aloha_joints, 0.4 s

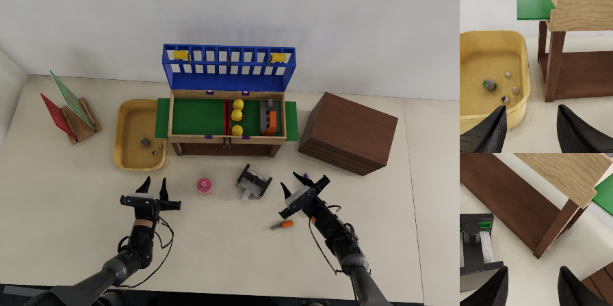R joints -3 91 -32 -57 -36 13, 374 -199 133, 73 46 -50, 64 -71 29, 40. L joints -35 94 -22 -41 -47 17, 349 186 128, 91 -4 -41, -4 -100 1, 39. Camera 195 -3 1002, 28 -2 -96, 5 -100 3
[-0.609, 1.640, -0.390, -0.713, -0.824, 0.289, 0.39, -0.048, 1.595, -0.565, -0.997, -0.635, 0.234, 0.40]

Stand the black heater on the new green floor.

[-0.811, 1.703, -0.397, -0.822, -0.879, 0.290, 0.40, -0.067, 1.695, -0.628, -1.202, -0.771, 0.402, 0.41]
